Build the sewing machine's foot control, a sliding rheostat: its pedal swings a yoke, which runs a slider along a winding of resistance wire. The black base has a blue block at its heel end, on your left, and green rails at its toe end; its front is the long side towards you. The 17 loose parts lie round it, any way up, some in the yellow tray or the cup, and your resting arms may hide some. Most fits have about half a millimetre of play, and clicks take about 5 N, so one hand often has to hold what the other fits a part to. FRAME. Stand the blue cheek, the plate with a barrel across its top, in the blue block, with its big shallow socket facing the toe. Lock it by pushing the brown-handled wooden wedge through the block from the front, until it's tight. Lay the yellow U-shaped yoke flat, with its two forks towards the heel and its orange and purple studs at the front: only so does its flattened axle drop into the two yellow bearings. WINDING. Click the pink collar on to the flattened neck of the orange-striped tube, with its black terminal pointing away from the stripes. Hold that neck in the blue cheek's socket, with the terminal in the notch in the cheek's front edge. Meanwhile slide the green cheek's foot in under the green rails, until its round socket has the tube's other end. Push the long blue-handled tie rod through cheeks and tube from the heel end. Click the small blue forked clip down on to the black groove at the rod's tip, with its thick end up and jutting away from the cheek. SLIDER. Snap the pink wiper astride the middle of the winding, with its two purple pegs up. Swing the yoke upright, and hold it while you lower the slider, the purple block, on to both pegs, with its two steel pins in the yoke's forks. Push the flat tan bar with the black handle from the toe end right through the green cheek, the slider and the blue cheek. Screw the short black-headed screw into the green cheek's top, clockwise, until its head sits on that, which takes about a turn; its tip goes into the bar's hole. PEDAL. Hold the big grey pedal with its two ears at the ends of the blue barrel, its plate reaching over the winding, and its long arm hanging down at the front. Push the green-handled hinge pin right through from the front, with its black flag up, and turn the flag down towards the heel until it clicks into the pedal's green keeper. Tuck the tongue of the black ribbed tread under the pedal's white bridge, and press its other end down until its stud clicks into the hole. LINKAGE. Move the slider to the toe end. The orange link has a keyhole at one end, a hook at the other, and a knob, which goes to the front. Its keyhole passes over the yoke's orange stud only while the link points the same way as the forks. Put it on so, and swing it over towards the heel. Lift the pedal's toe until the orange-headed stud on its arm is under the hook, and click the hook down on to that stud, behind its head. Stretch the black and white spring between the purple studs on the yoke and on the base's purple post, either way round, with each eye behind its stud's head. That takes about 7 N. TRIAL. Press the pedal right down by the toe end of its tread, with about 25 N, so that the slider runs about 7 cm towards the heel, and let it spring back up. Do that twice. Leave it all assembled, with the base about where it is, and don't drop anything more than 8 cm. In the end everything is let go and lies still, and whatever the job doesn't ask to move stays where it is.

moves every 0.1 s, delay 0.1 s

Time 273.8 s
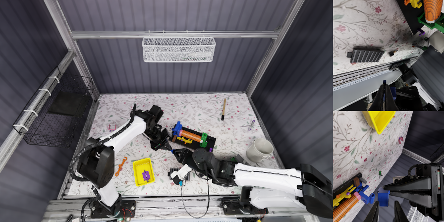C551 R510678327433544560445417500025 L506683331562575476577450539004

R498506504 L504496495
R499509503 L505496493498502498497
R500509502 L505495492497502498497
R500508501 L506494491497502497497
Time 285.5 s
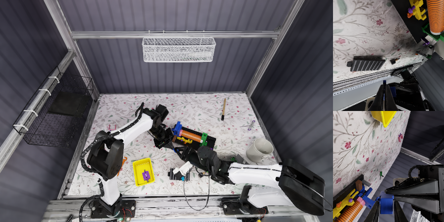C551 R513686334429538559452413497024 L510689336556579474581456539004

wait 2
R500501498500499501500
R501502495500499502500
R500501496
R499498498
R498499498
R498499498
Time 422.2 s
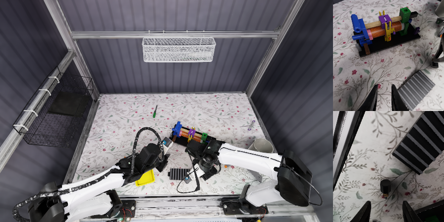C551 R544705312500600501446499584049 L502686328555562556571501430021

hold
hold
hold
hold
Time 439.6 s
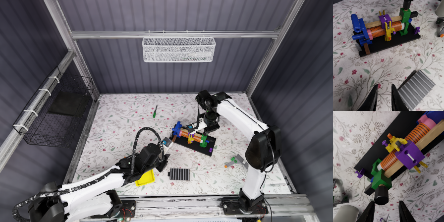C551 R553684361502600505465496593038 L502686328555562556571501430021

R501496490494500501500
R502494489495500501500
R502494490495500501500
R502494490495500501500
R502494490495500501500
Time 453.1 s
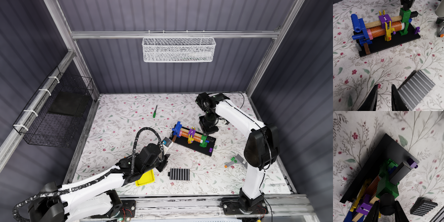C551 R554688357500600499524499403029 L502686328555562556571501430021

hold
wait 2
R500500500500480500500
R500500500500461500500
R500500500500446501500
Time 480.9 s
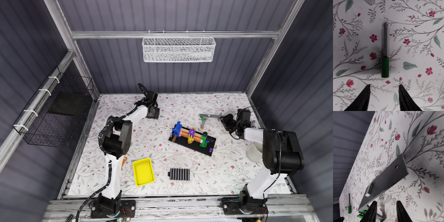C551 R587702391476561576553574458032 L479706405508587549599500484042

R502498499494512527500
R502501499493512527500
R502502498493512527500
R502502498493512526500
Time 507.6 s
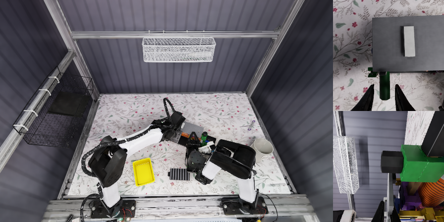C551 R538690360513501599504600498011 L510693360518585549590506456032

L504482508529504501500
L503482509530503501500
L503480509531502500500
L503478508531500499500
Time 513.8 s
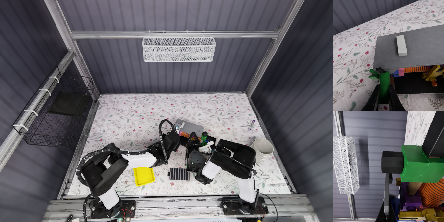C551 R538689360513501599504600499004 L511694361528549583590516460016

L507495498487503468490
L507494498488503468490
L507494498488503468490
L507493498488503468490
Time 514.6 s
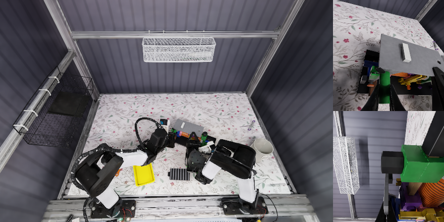C551 R538689360513501599504600499004 L511694361554546571583458463016

L506489499491503470490
L505489499491503470490
L505489499491502470490
L504489499492502471490
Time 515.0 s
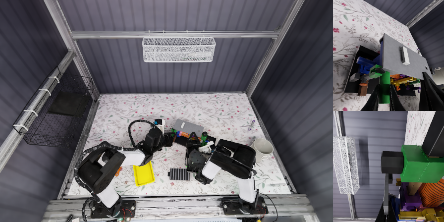C551 R538689360513501599504600499004 L511694361565538566569434470016

L503489499493502474490
L503490500493502476490
L502490500494502478490
L502490500495501479490
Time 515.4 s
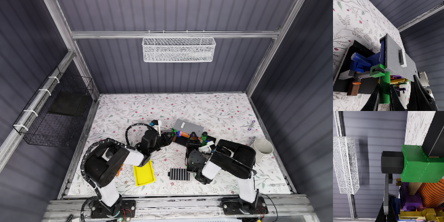C551 R538689360513501599504600499004 L511694361573528562552418477016

L502490500495501479490
L501491500495501480490
L501491500495501482490
L501491500496501483490
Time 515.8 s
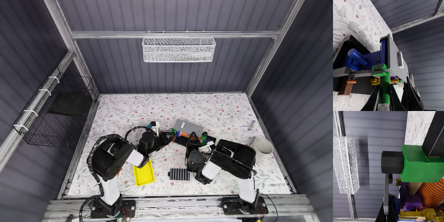C551 R538689360513501599504600499004 L511693361578519560536408484016

L500492500496500484490
L500492500496500484490
L500494500496500486490
L500497500495500487490
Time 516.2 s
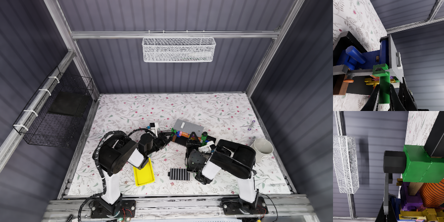C551 R538689360513501599506600499004 L511694361580512559524404487016

L499499500494500489490
L499499500495500492490
L499499500496500494490
L499500500497499496490
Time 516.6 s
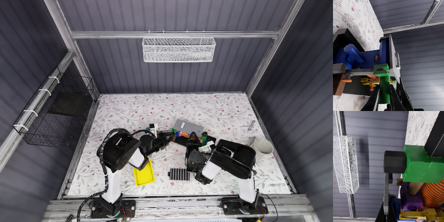C551 R538689360513501599505600499004 L511694361580508559517402490016

L499500500497499496490
L499500500497499497490
L499500500498500497490
hold
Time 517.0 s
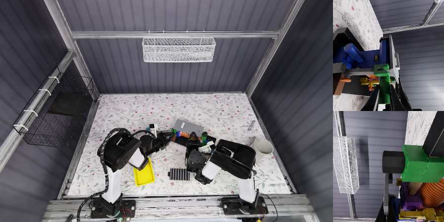C551 R538689360513501599505600499004 L511693361581507559515402491016

hold
hold
hold
hold
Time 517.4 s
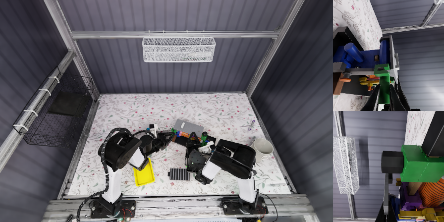C551 R538689360513501599504600499004 L511693361581507559513401493015

R502500499500501500514 L499500500500500500515
R504499499500502500510 L499500500500500500515
R502500486500502498508 L490499491503502503513
R498498474500502497500 L482500480506504506500
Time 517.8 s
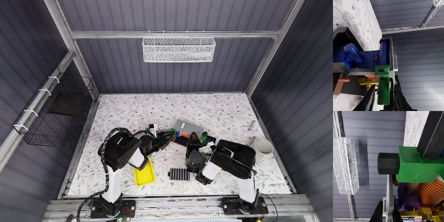C551 R538690359513502599503600498014 L511693361580506559512401494029

R494498468498498490500 L480502478512506513500
R493497471497496484500 L485498482519508516500
R496495481496494479500 L492498488522510519500
R496495487496492476500 L494503490523511521500
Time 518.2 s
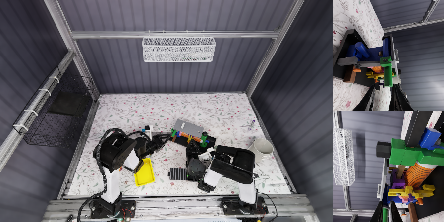C551 R536693350507505600513599494014 L504694357582508557520403485029

R496497490495491473500 L495504489523512521500
R493500490495489471500 L496505489523512521500
R491501490494488470500 L496506489522512520500
R492501490494487470500 L496506489523512519500
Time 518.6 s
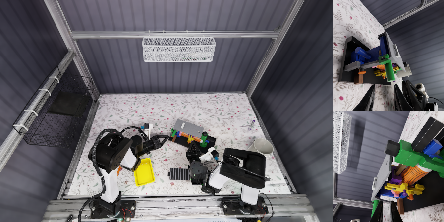C551 R536693346501509600536593491014 L502694356585511552533413464029

R492501490494487470540 L496505490523513518500
R493502490494487470540 L496505490524513518500
R492504490494486470540 L496503490525513517500
R493505490494486470533 L497501491526513516500
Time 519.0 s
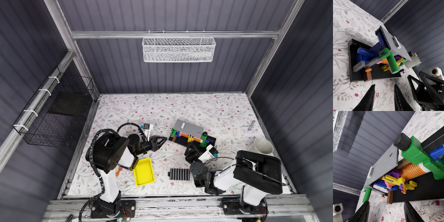C551 R535694343492517598558581491058 L499696355588514546541428445029

R494504489494485470524 L497500492526514515500
R494504488495485471508 L497499493526514515500
R494504488495484471500 L497499493527514514500
R494504488495484471500 L497499493527514513500
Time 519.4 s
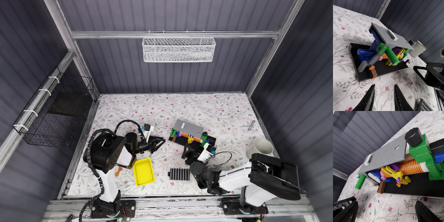C551 R534695340485526595577563495086 L497697354590516540542447426029

R494504489495484472500 L497500492527514512500
R493502489495483473500 L496500493527514511500
R491499490495483474500 L496500492527514510500
R489496490495482476500 L496501492527514509500
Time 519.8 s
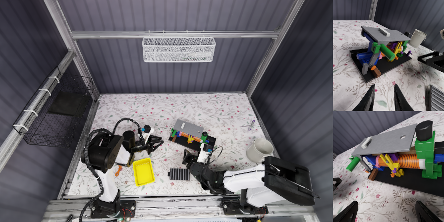C551 R535699336480538590591541502086 L495697353592517535538471412029

R489494491496482477500 L496503494524513508500
R490495491496482477500 L495505496521511507500
R491495491495481477500 L497505496514508506500
R490493491495481478500 L500505495508506504500
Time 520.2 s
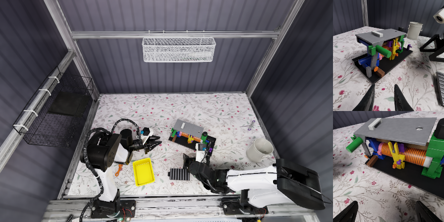C551 R534700333476550583597521515086 L493697353594515530531494405029

R490492491495480480500 L502504495504505503500
R490492490495480480500 L502503496502504502500
R490493490495479481500 L502503497501503501500
R490492491495479481500 L502503497
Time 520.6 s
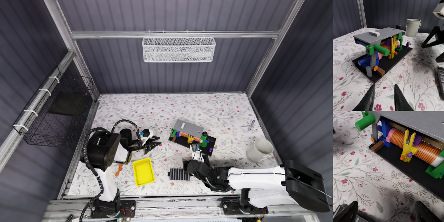C551 R533701329474562574595503531086 L492697353595515528528500404029

R490491491495478482500 L501502498
R490490491495478483500 L501502498
R490490491495477484500 L501502499
R490491491494477485500
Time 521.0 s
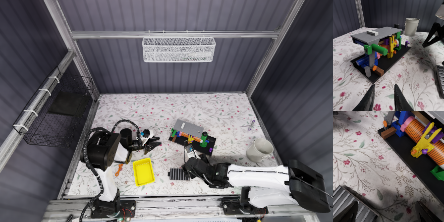C551 R532702326474573563587490548086 L493698352595516527527501404029

R490492490494476485500
R490493490493476485500
R490494489492475485500
R490494490492475486500
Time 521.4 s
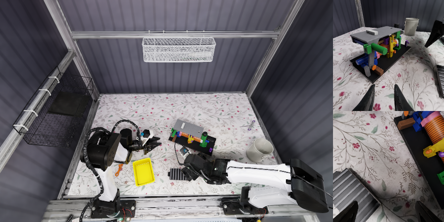C551 R530702322474582550574483566086 L493698352595516526527500404029

R490494489492474487500
R490495488491474488500
R490495488490474489500
R490494488490473489500
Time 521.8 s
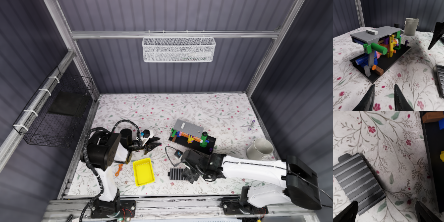C551 R529704319478591536556482581086 L493698352595516526527500404029

R490494488489473491500
R491494487489473492500
R492494491492479495500
R493493491492480497500
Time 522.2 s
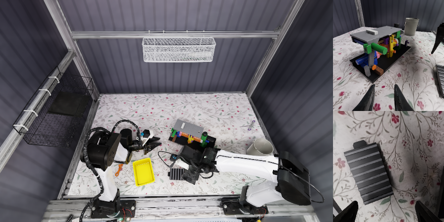C551 R528704315483596520536487592086 L493698352595516526527500404029

R492493492492481497500
R491492493492481498500
R488493495492482498500
R487493497492482499500
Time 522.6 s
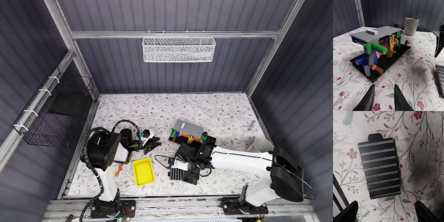C551 R528705313486599509522495597086 L493698352595516526527500404029

R488493499494486500500
R490492500497489502500
R493492499499492502500
R493491501500494503500
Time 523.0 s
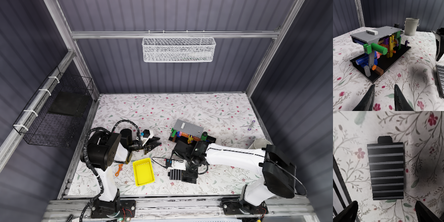C551 R526705312488599501513500599086 L493698352595516526527500404029

R492491502500495503500
R491491502500495503500
R492493503501496503500
R496496502500498502500
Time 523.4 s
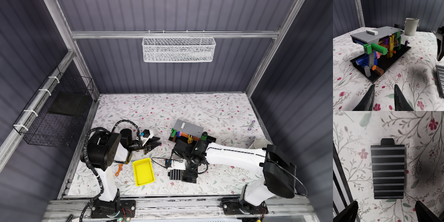C551 R525704312487599501510501599086 L493698352595516526527500404029

R499500500
hold
hold
hold
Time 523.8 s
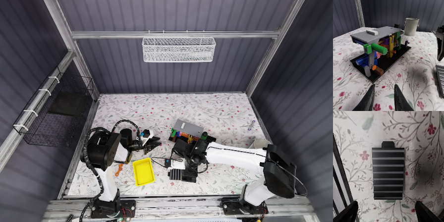C551 R524703312486599500508501600086 L493698352595516526527500404029

R496509502501500501500
R492515503
R491520503502500501500
R492521503
R496516502
R499513500
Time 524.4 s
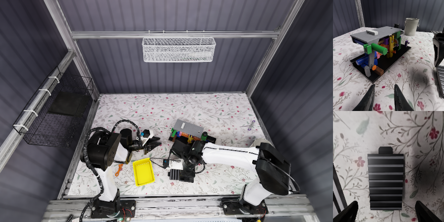C551 R522708313485599501509501600086 L493698352595516526527500404029

R502513499
R504514497500500499500
R505514497
R504514497500500497500
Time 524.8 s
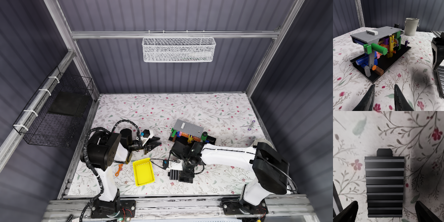C551 R521710314485599501509500600086 L493698352595516526527500404029

R505515496
R504513497
R504509497
R504506498
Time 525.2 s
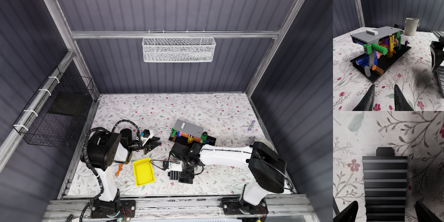C551 R522713313486599500509501600086 L493698352595516526527500404029

R504506498
R504506497
R504506497
R504504498
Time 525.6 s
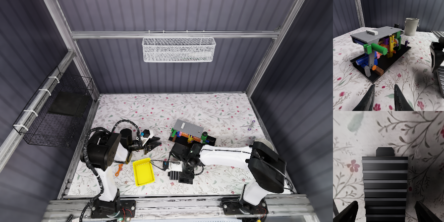C551 R522713313486599500508501600086 L493698352595516526527500404029

R502502500
hold
hold
hold
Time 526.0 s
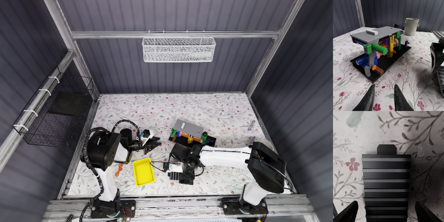C551 R523714313487599501508500600086 L493698352595516526527500404029

hold
R501500500499500500460
R500500500499500500460
R500500499499500500460
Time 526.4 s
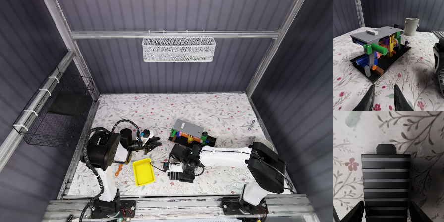C551 R523714313487599501508500600063 L493698352595516526527500404029

R500500499499500500460
R500500500499500500460
R500500499499500500460
R507485498498500497490
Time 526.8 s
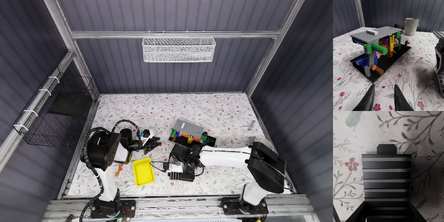C551 R523714313487599501508500600058 L493698352595516526527500404029

R513469497497500495490
R516456510497501497490
R516448524499503500490
R520447539501505502490
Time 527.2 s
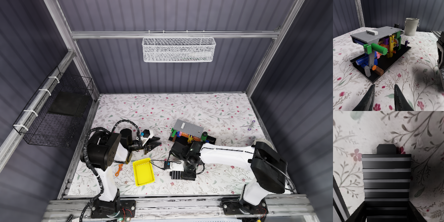C551 R525708314491600498510502599058 L493698352595516526527500404029

R524451543501506502490
R526454542500505501490
R527455542499505501490
R526456542499505501490
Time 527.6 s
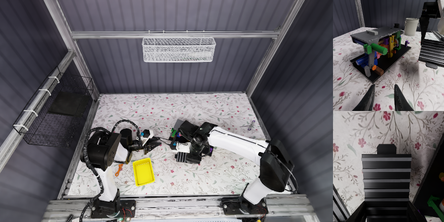C551 R533695330490599501521501598058 L493698352595516526527500404029

R526460541498505501490
R523468535498504500490
R519472531498503501490
R515474529499503501490
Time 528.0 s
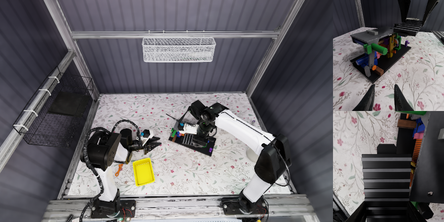C551 R540683346488599504531500595058 L493698352595516526527500404029

R509481518
R508490520500501502490
R509497520501502502490
R508500525502503503490
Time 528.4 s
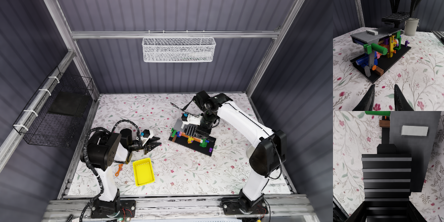C551 R544679354488599504535500594058 L493698352595516526527500404029

R506499526503503503490
R502496524504502503490
R498498517504500503490
R497500511503499503490
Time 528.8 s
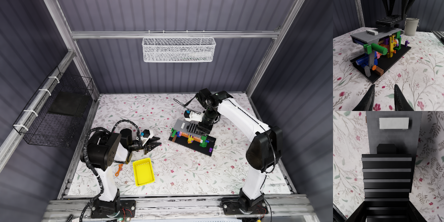C551 R548682360489599504540501592058 L493698352595516526527500404029

R497502507502499503490
R497505504
R498508503
R498509502500499501490
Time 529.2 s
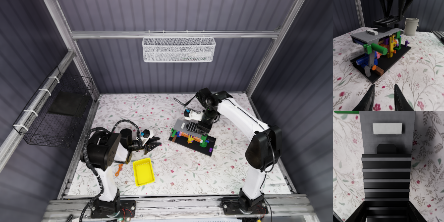C551 R547683361488599505540500592058 L493698352595516526527500404029

R498508502
R499507502
R499507502
R500507502
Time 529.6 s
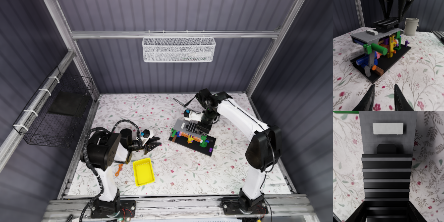C551 R547683362487599505540500592058 L493698352595516526527500404029

R500507502
R500507502
R500507502
R500507501
R500507501
R500507502
R500507501
R500507502
R500507502
R500507501
R501504499496500494490
R501502496492501487490
R497502501493501487490
R495502503496500490490
